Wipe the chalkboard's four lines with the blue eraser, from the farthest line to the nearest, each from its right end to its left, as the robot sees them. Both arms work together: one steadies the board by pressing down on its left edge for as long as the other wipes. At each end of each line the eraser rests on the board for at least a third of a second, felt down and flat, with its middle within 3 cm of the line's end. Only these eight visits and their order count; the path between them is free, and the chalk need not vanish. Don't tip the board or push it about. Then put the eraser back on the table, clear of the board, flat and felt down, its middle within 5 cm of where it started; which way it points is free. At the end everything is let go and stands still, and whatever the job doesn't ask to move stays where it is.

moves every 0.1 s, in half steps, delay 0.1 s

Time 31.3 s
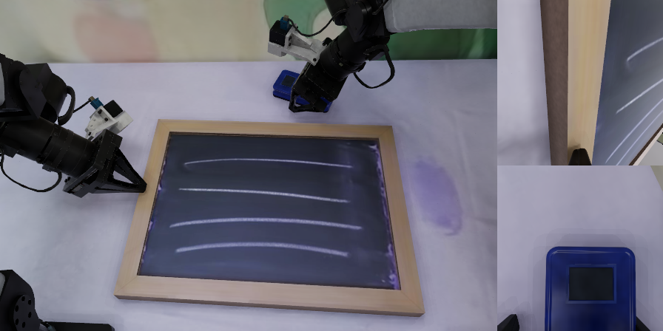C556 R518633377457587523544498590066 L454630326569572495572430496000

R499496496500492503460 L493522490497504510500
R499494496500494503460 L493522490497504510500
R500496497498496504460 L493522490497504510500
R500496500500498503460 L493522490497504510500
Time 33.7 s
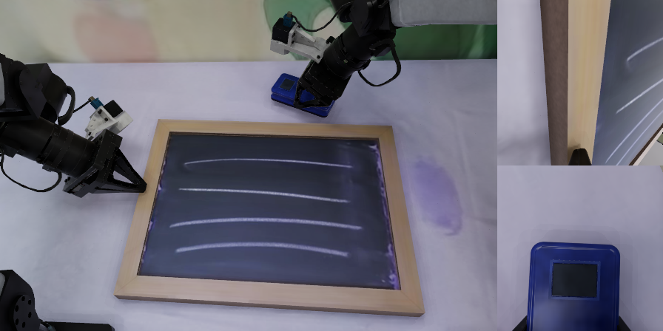C556 R519629374457588521547502588054 L454630326569572495572430496000

R516434464507552500490 L493522490497504510500
R520454456507556500490 L493522490497504510500
R524464458509558499490 L493522490497504510500
R526470461512560499490 L493522490497504510500
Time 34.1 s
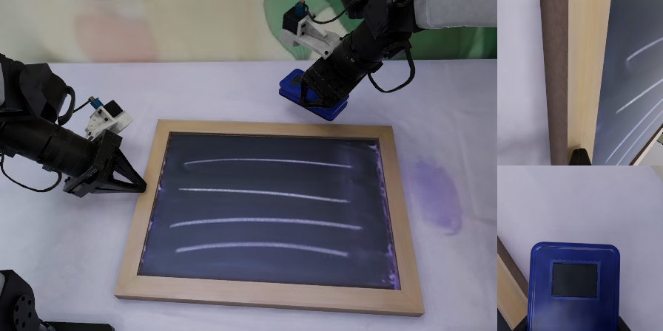C556 R522621365463589528565503576054 L454630326569572495572430496000

R526470464514562499490 L493522490497504510500
R525472467516562501490 L493522490497504510500
R527474466516562501490 L493522490497504510500
R528474467516562501490 L493522490497504510500
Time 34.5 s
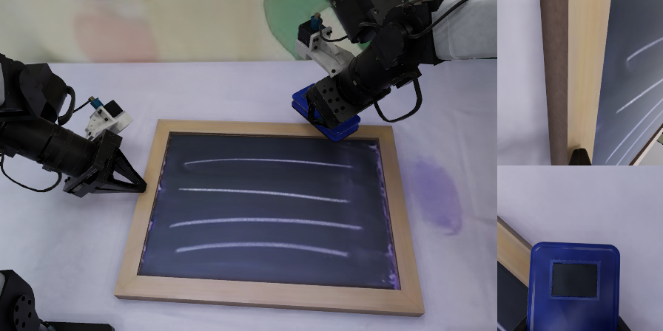C556 R525621354473590535582502557054 L454630326569572495572430496000

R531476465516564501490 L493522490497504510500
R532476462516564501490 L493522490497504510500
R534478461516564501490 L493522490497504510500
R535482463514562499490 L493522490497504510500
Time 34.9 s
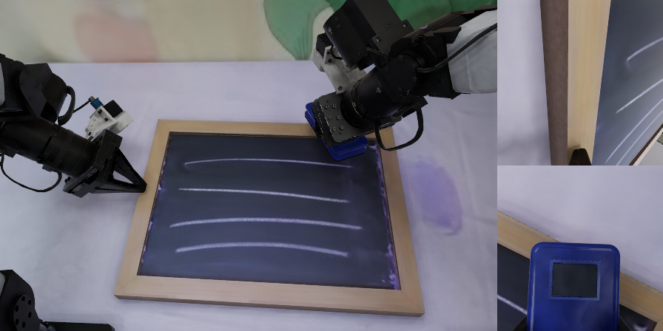C556 R528620345484589542594501534054 L454630326569572495572430496000

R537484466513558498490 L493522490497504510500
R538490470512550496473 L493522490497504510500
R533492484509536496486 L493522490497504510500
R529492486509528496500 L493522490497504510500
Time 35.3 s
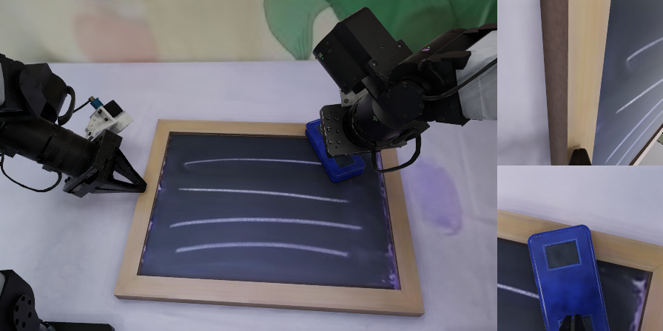C556 R531619338493589546599501512002 L454630326569572495572430496000

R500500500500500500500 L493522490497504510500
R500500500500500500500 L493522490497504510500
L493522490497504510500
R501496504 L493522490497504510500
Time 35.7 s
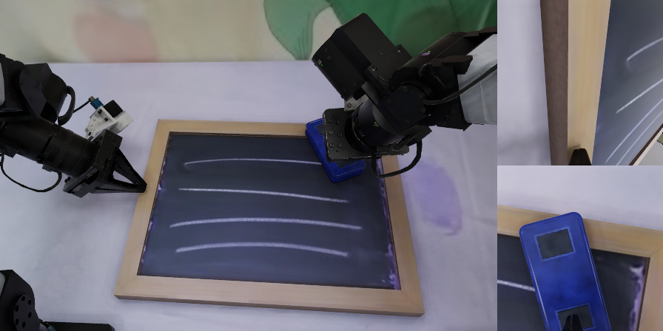C556 R531619337494590544600503508000 L454630326569572495572430496000

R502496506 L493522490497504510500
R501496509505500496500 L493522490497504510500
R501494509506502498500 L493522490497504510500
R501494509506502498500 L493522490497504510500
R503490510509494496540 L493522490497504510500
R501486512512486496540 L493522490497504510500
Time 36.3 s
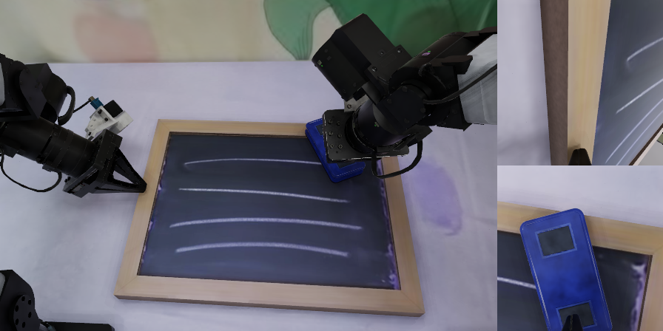C556 R531619336494590543600503508007 L454630326569572495572430496000

R499484513516476496540 L493522490497504510500
R499484513521468495540 L493522490497504510500
R501488509522464496540 L493522490497504510500
R500490510522464499530 L493522490497504510500
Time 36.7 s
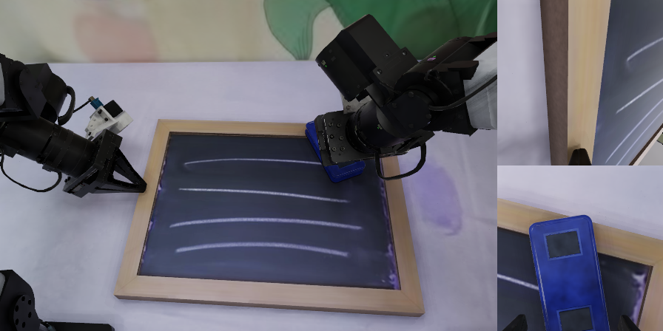C556 R531619337491588547598500519074 L454630326569572495572430496000

R495490511517470500513 L493522490497504510500
R491490511516476501505 L493522490497504510500
R488500518512484503500 L493522490497504510500
R488514521510490503500 L493522490497504510500
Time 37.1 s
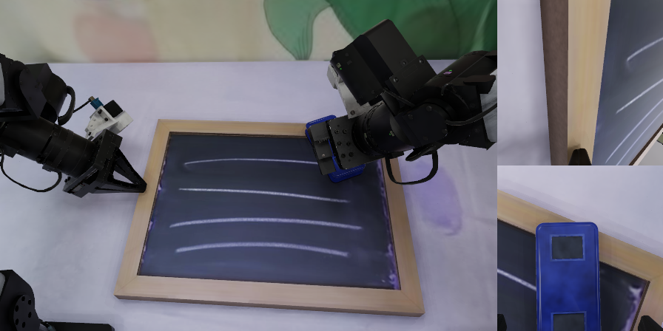C556 R531619338486585550595497531094 L454630326569572495572430496000

R489522525507494503500 L493522490497504510500
R489530525504494502500 L493522490497504510500
R492530520 L493522490497504510500
R493518515505496504500 L493522490497504510500
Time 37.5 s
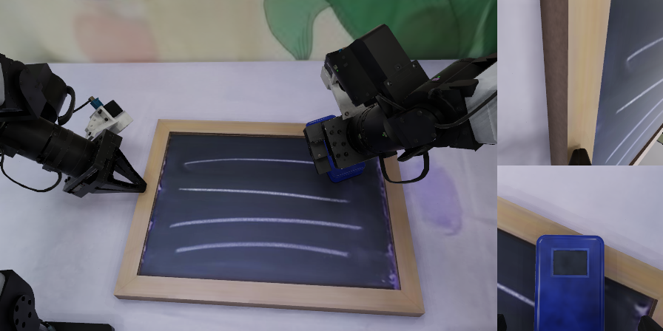C556 R530622341485584552594496533094 L454630326569572495572430496000

R494514512505498504500 L493522490497504510500
R494516512 L493522490497504510500
R494520512 L493522490497504510500
R497518510 L493522490497504510500
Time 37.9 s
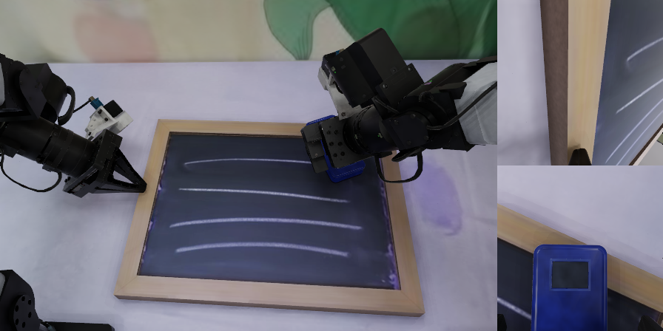C556 R529624343484584553594497534094 L454630326569572495572430496000

R497514510 L493522490497504510500
R497512510 L493522490497504510500
R497512507 L493522490497504510500
R498510504 L493522490497504510500
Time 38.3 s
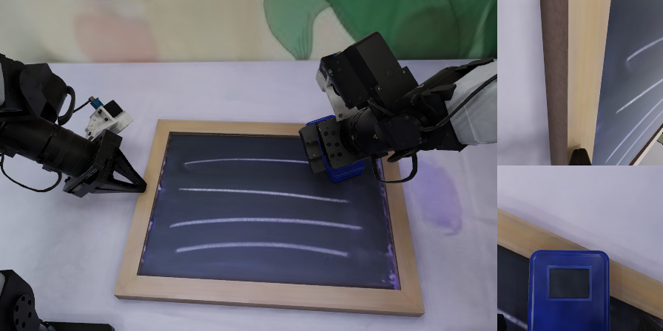C556 R529626344484584553594497533094 L454630326569572495572430496000

R500506503 L493522490497504510500
R500504503 L493522490497504510500
R500506500 L493522490497504510500
R500506500 L493522490497504510500
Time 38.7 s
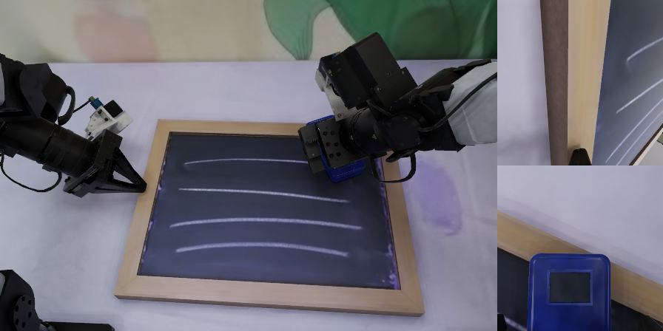C556 R529626344484583553594497534094 L454630326569572495572430496000

R502506499 L493522490497504510500
L493522490497504510500
L493522490497504510500
L493522490497504510500
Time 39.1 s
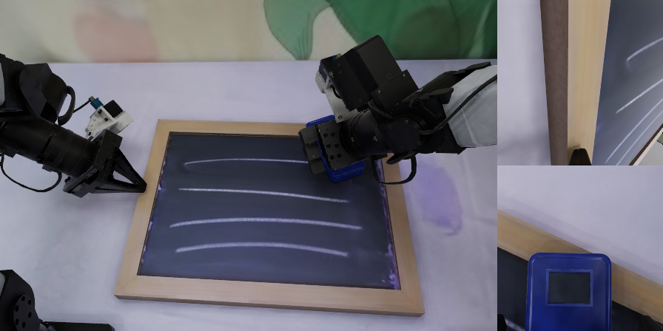C556 R529627344483583553594497534094 L454630326569572495572430496000

L493522490497504510500
L493522490497504510500
L493522490497504510500
R500500500499500498460 L493522490497504510500
R500500500499500498460 L493522490497504510500
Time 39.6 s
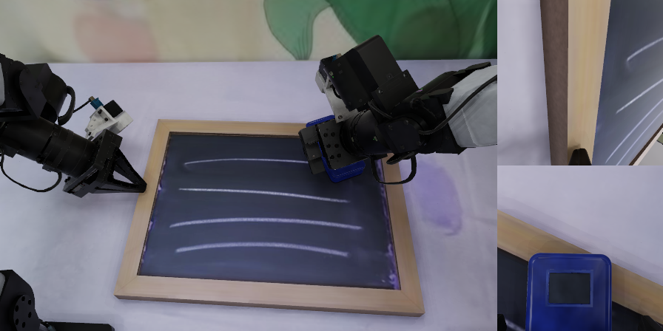C556 R529627344483583553594497534085 L454630326569572495572430496000

R500500500499500498460 L493522490497504510500
R500498500500500500460 L493522490497504510500
R500498500500500500460 L493522490497504510500
R500498500500500500460 L493522490497504510500
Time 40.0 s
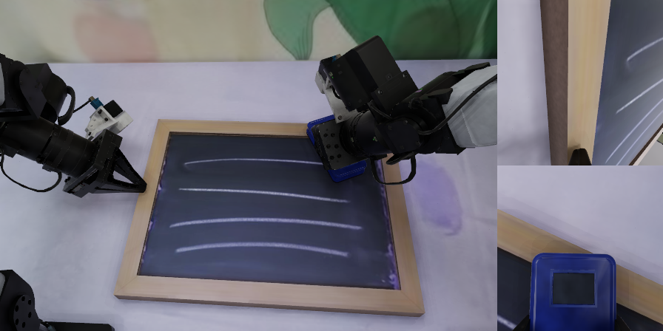C556 R529627344483583553594497534054 L454630326569572495572430496000

R500498500500500500460 L493522490497504510500
L493522490497504510500
L493522490497504510500
L493522490497504510500
L493522490497504510500
L493522490497504510500
L493522490497504510500
L493522490497504510500
L493522490497504510500
L493522490497504510500
L493522490497504510500
L493522490497504510500
L493522490497504510500
L493522490497504510500
R500490500 L493522490497504510500
R500482500 L493522490497504510500
R502470499498510501490 L493522490497504510500
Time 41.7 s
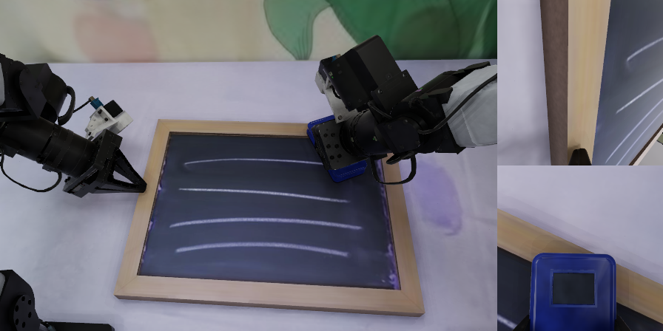C556 R529627344484583553594497534054 L454630326569572495572430496000

R502458499500518503490 L493522490497504510500
R502442496501530504490 L493522490497504510500
R508430494504542505490 L493522490497504510500
R516438484504546505490 L493522490497504510500
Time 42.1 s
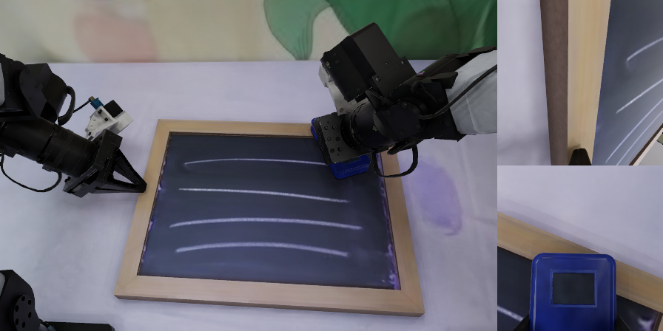C556 R529623343488585551596497528054 L454630326569572495572430496000

R525454477504546505490 L493522490497504510500
R533470474502542503490 L493522490497504510500
R529480482503534500490 L493522490497504510500
R522484486506528501490 L493522490497504510500
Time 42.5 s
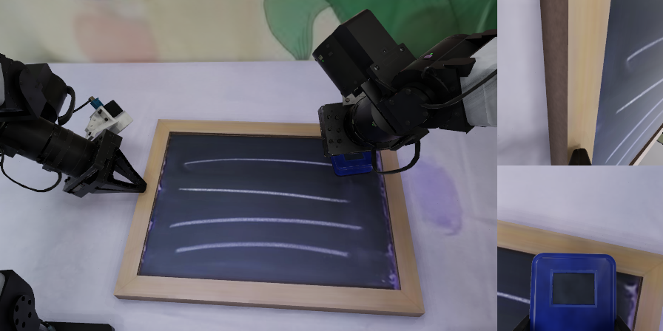C556 R532617339497586551600498509054 L454630326569572495572430496000

R517486490507522503490 L493522490497504510500
R514484492508520504490 L493522490497504510500
R516486491508518504490 L493522490497504510500
R516492488507518503490 L493522490497504510500
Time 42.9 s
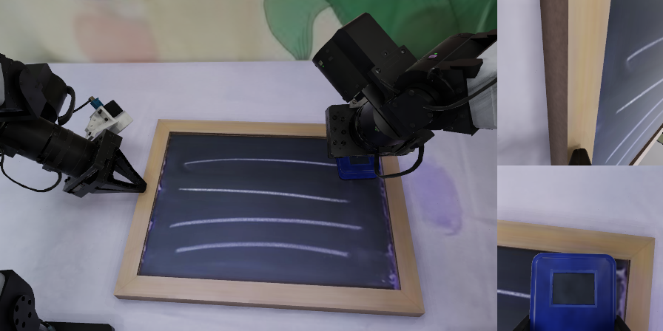C556 R534616338500586551600499502054 L454630326569572495572430496000

R518498487506518501490 L493522490497504510500
R516500488504514499490 L493522490497504510500
R514500492506510498490 L493522490497504510500
R510498497506508498490 L493522490497504510500
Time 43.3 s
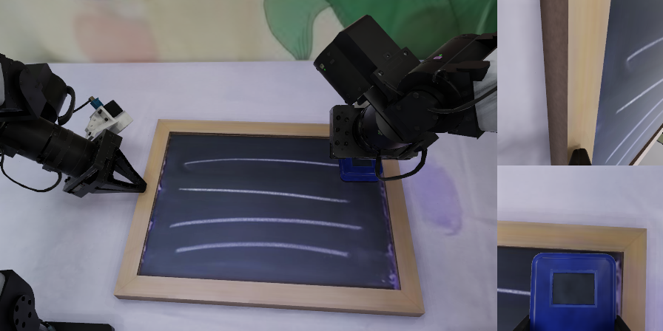C556 R535616336502586551600500496054 L454630326569572495572430496000

R509498499506506498490 L493522490497504510500
R507498500506506498490 L493522490497504510500
R507498500506506498490 L493522490497504510500
R504498499506504498490 L493522490497504510500
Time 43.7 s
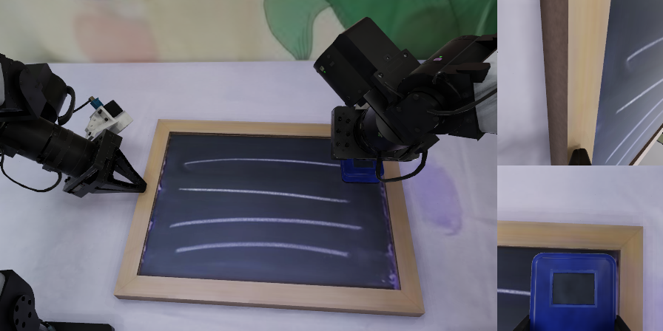C556 R535616336503586551600499495054 L454630326569572495572430496000

R503496500 L493522490497504510500
R501496502 L493522490497504510500
R500496503 L493522490497504510500
L493522490497504510500
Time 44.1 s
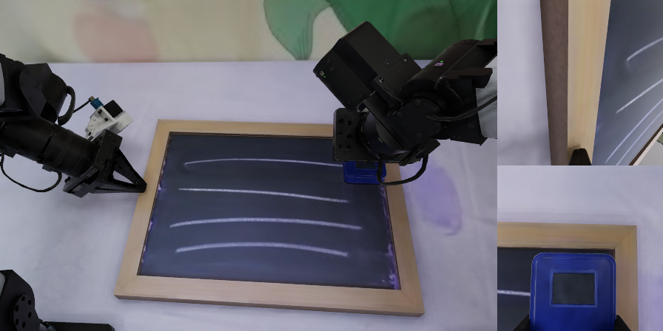C556 R536615335505585553600498493054 L454630326569572495572430496000

L493522490497504510500
L493522490497504510500
L493522490497504510500
L493522490497504510500
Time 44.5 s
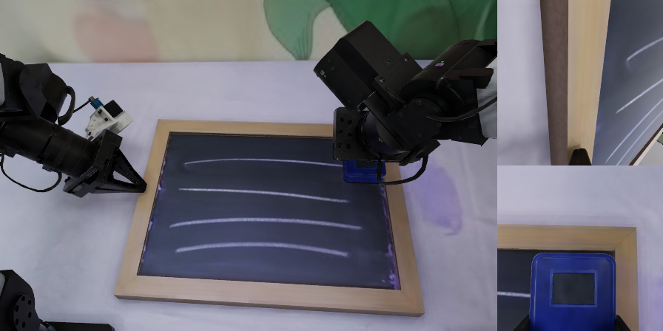C556 R536615336505584553600499493054 L454630326569572495572430496000

L493522490497504510500
R499518498 L493522490497504510500
R498532497 L493522490497504510500
R496554495498500501490 L493522490497504510500
R493566497 L493522490497504510500
R491564501 L493522490497504510500
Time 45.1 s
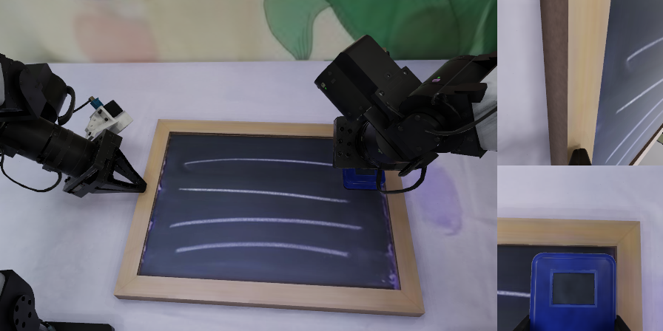C556 R537620335505584553600499493054 L454630326569572495572430496000

R491554504 L493522490497504510500
R489538505 L493522490497504510500
R491532504 L493522490497504510500
R493532500 L493522490497504510500
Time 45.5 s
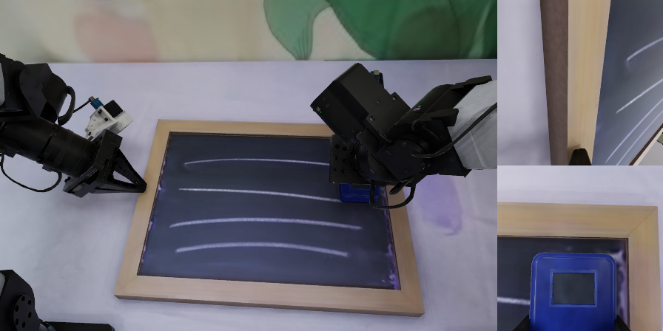C556 R536627334505585553600499493054 L454630326569572495572430496000

R495534496 L493522490497504510500
R498538494 L493522490497504510500
R499540491 L493522490497504510500
R499538491 L493522490497504510500
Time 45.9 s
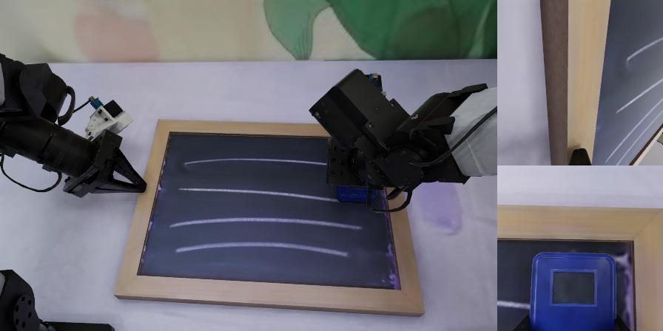C556 R536628335504583556600500493054 L454630326569572495572430496000

R500536493493500500490 L493522490497504510500
R500532493493500500490 L493522490497504510500
R500528493491500501490 L493522490497504510500
R500524493490500500490 L493522490497504510500
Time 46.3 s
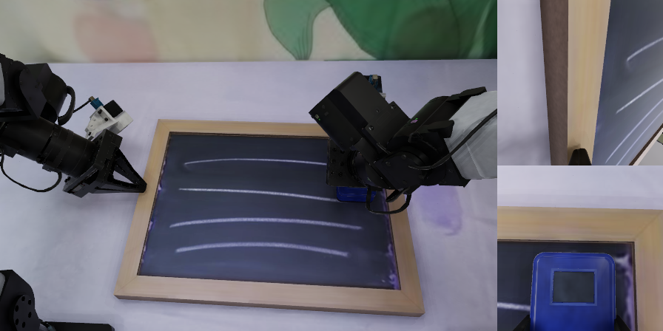C556 R536628335504582557600500493054 L454630326569572495572430496000

R501518494490500500490 L493522490497504510500
R494514495490500500490 L493522490497504510500
R486508495490500500490 L493522490497504510500
R475508496490500500490 L493522490497504510500
R465510496490500500490 L493522490497504510500
R451510493493498500490 L493522490495504511500
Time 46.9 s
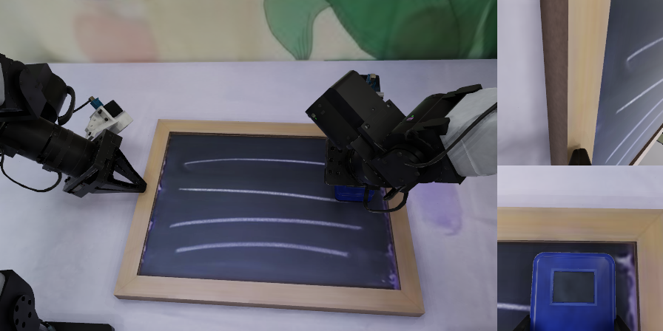C556 R534628335504583556600500493054 L454630326569572495572430496000

R444510494493500500490 L493522490497504510500
R433510492493500500490 L493522490497504510500
R427512494493502500490 L493522490497504510500
R419512494492502499490 L493522490497504510500
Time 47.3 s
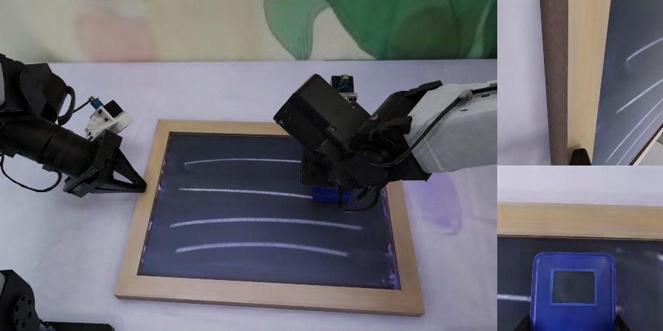C556 R525628335502583556600501495054 L454630326569572495572430496000

R418512495493504497490 L493522490497504510500
R438512496493504497490 L493522490497504510500
R439512494494504495490 L493522490497504510500
R439514497494504495490 L493522490495504511500
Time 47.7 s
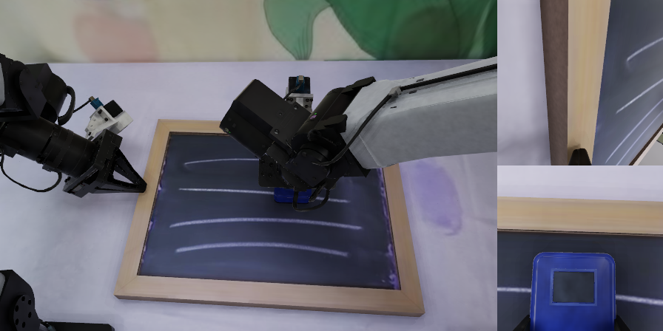C556 R511628335501583556600502495054 L454630326569572495572430496000

R428514500494504495490 L493522490497504510500
R423514499494504495490 L493522490497504510500
R426514499494504492490 L493522490497504510500
R428516500494504492490 L493522490497504510500
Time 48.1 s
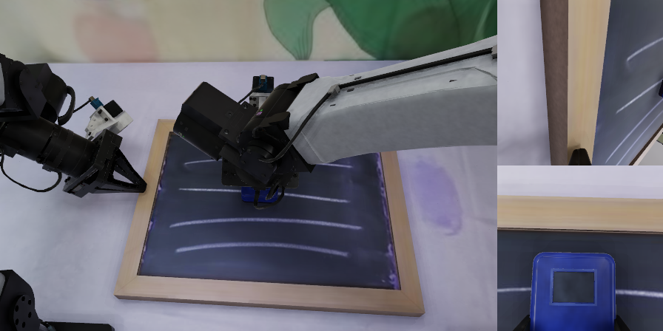C556 R497628335500583555600503495054 L454630326569572495572430496000

R431516503494504492490 L493522490497504510500
R434516504496504491490 L493522490497504510500
R439518504495504489490 L493522490497504510500
R464518501495504489490 L493522490497504510500
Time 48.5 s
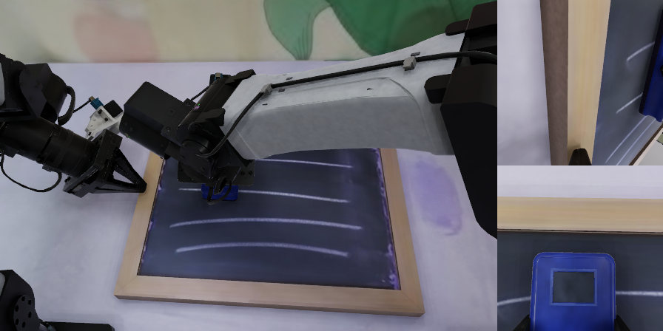C556 R482628337499584555600505495054 L454630326569572495572430496000

R476520500496504488490 L493522490497504510500
R483522500496504488490 L493522490497504510500
R478522504496502488490 L493522490497504510500
R480522500496502488490 L493522490497504510500
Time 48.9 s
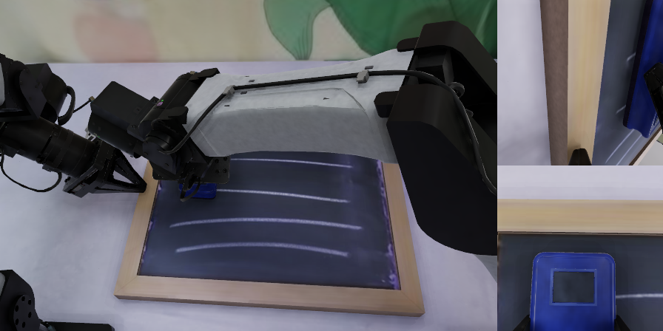C556 R475628337500584555600504494054 L454630326569572495572430496000

R486522498495502489490 L493522490497504510500
R493522497495502489490 L493522490497504510500
R496524498496500491490 L493522490497504510500
R494524499496500491490 L493522490497504510500
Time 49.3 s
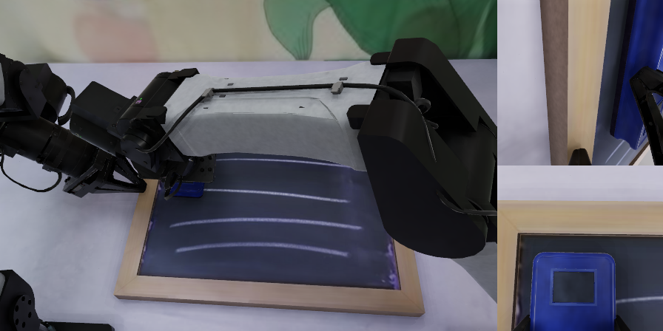C556 R471628338500584554600504493054 L454630326569572495572430496000

R492524499496500491490 L493522490495504511500
R489524498496500491490 L493522490497504510500
R496524495496500491490 L493522490497504510500
R505526494496500491490 L493522490497504510500
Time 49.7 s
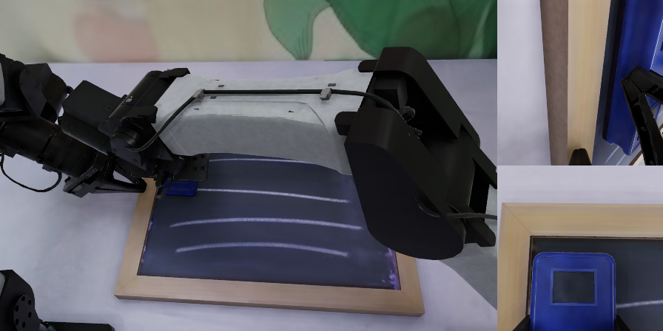C556 R468628339500584555600504494054 L454630326569572495572430496000

R508524494496502491490 L493522490497504510500
R509524496496502491490 L493522490497504510500
R509524496496502491490 L493522490495504511500
R508524497496500491490 L493522490497504510500
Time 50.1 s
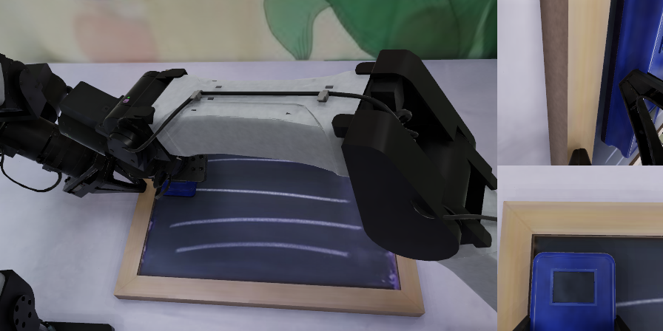C556 R468628338501584554600503493054 L454630326569572495572430496000

R508524497497500492490 L493522490497504510500
R508522497495500494490 L493522490497504510500
R508522497494500495490 L493522490497504510500
R508520497495500496490 L493522490497504510500
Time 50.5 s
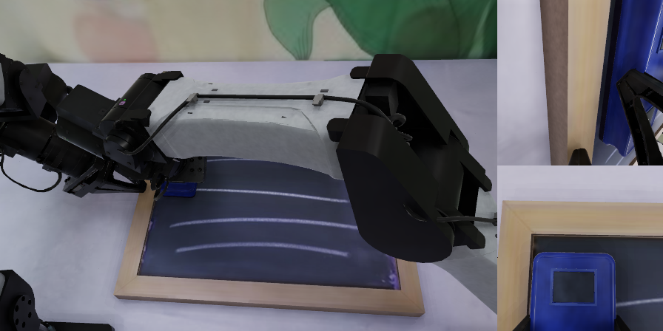C556 R468628338503583555600501493054 L454630326569572495572430496000

R505520494495500496490 L493522490497504510500
R505520494493500497490 L493522490495504511500
R505520494493500497490 L493522490497504510500
R505518494493500497490 L493522490497504510500
R505518494 L493522490497504510500
R505516494 L493522490497504510500
R504516495 L493522490497504510500
R504516495 L493522490497504510500
R504516495 L493522490497504510500
R504516495 L493522490497504510500
R504516495 L493522490497504510500
R504516495 L493522490497504510500
R504516495 L493522490497504510500
R504516495 L493522490497504510500
R504506495 L493522490497504510500
R504496495 L493522490497504510500
R511472492 L493522490497504510500
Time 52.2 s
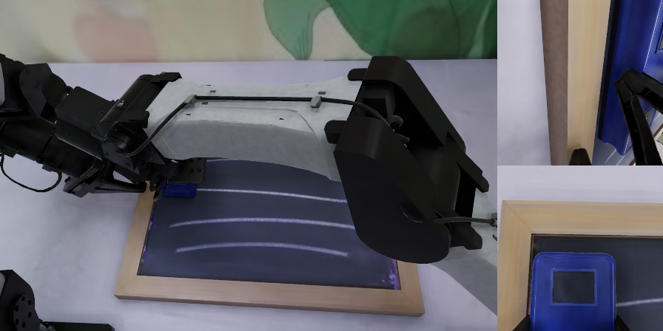C556 R468628338503583556600501493054 L454630326569572495572430496000

R520448490 L493522490497504510500
R545434484 L493522490497504510500
R568422478 L493522490497504510500
R581414476 L493522490495504511500
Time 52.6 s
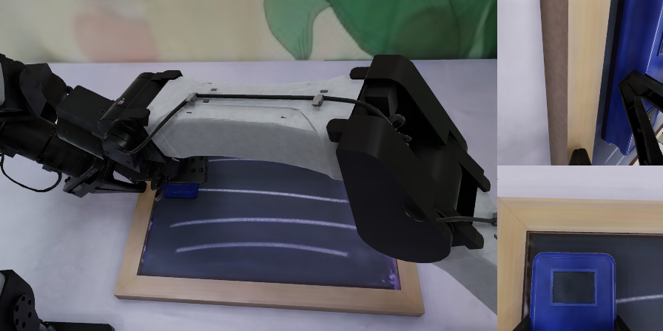C556 R471628337505585553600499493054 L454630326569572495572430496000

R582416483 L493522490497504510500
R575418491510498510490 L493522490497504510500
R573418495513498515490 L493522490497504510500
R537418507517498517490 L493522490497504510500
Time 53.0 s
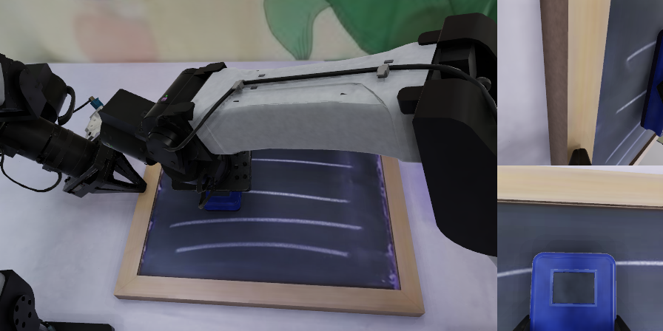C556 R488627330512588546599491493054 L454630326569572495572430496000

R531418512520498520490 L493522490497504510500
R534422513521496522490 L493522490497504510500
R558426502518496519490 L493522490497504510500
R565420505518496519490 L493522490497504510500
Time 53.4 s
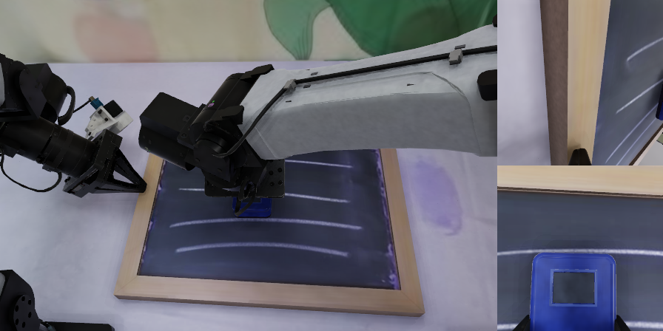C556 R499626327512588545599490492054 L454630326569572495572430496000

R559420509522496521490 L493522490497504510500
R559426507521496519490 L493522490495504511500
R560432504520496518490 L493522490495504511500
R556436506520496518490 L493522490497504510500
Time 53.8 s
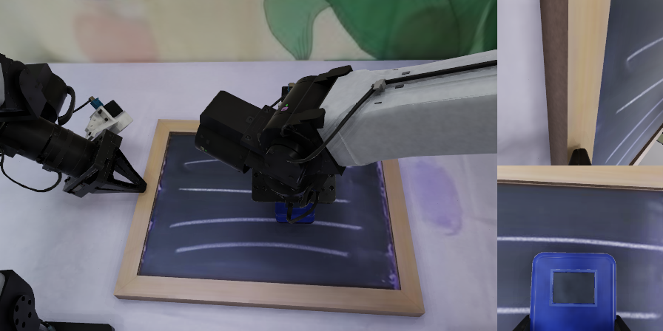C556 R514624324511588545599491492054 L454630326569572495572430496000

R549438509520496518490 L493522490497504510500
R535440511522496516490 L493522490497504510500
R525442514521496515490 L493522490497504510500
R516446516521494515490 L493522490497504510500
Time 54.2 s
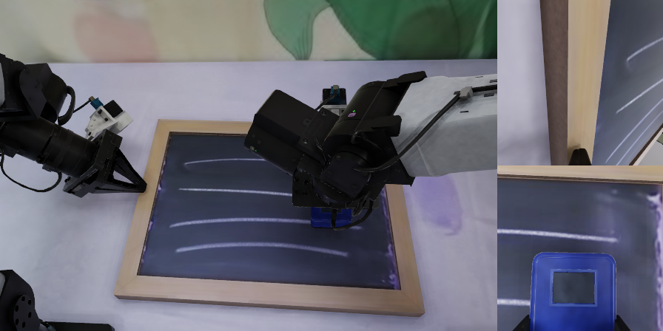C556 R525623321510588546599493492054 L454630326569572495572430496000

R514448517519496513490 L493522490497504510500
R510448517519496513490 L493522490497504510500
R506448518519496513490 L493522490497504510500
R504448519519496513490 L493522490497504510500
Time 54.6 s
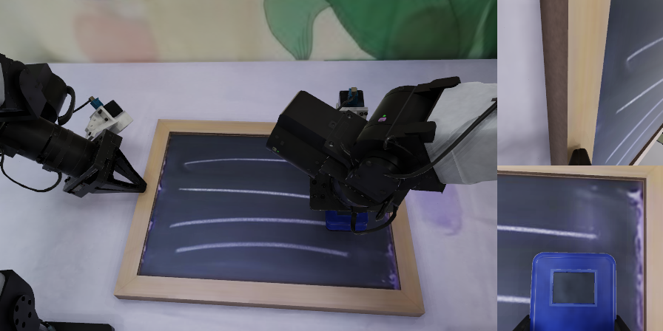C556 R529623320510588546599493492054 L454630326569572495572430496000

R504448519519496513490 L493522490497504510500
R503450518519498513490 L493522490497504510500
R501450519519498513490 L493522490497504510500
R495450521519498513490 L493522490495504511500
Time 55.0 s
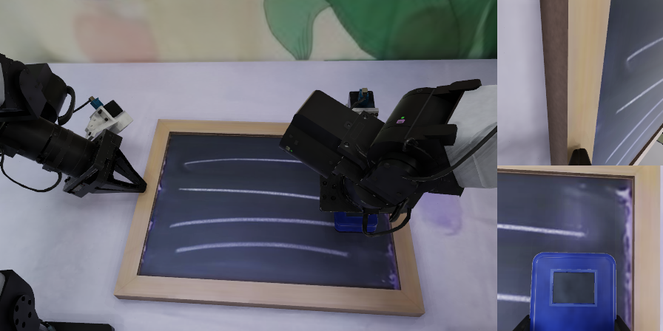C556 R532622319509588546600493493054 L454630326569572495572430496000

R491450521519498513490 L493522490497504510500
R489450523519498513490 L493522490497504510500
R488452521519498513490 L493522490497504510500
R489450523519498513490 L493522490497504510500
R489450523519498513490 L493522490497504510500
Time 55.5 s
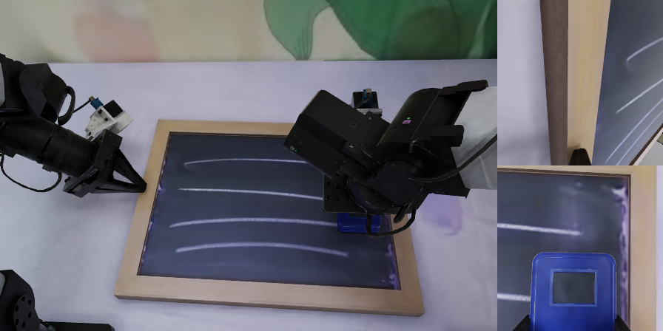C556 R533622319509588546600494493054 L454630326569572495572430496000

R488454521518498512490 L493522490495504511500
R493468517515498507490 L493522490497504510500
R497482512511500502490 L493522490497504510500
R500490507507500500490 L493522490497504510500
